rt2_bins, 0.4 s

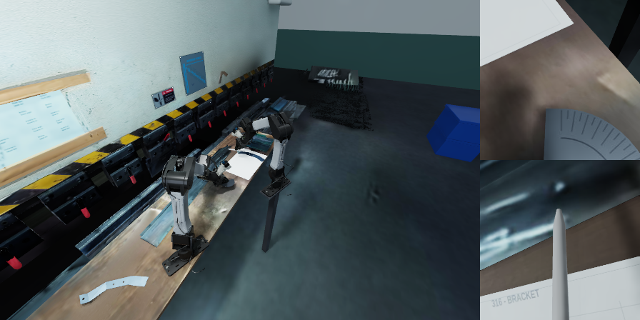R 367 -309 93, 47 31 -83, 5 -95 -32, 8. L 198 -79 60, -18 -76 -63, -98 22 2, 15. Camera -451 401 844, 58 -53 -62, -67 -74 0

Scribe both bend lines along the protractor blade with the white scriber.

0 130 91 126 113 108 130 255 124 103 127 131 131 105 255
